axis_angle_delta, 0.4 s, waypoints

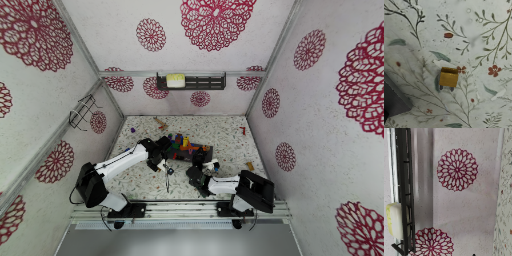R 269 -116 211, 98 -22 0, 0 -2 -100, 33. L 223 134 127, 12 5 -99, -78 63 -6, 52. Camera -118 -61 887, 64 -1 -77, -1 -100 0

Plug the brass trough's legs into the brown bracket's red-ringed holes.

right position: 0.0 -0.3 0.4; rotation: 0.89 -0.46 0.02 0.6; gripper: 3.3
left position: 0.6 0.6 -1.9; rotation: 0.75 -0.30 -0.58 8.6
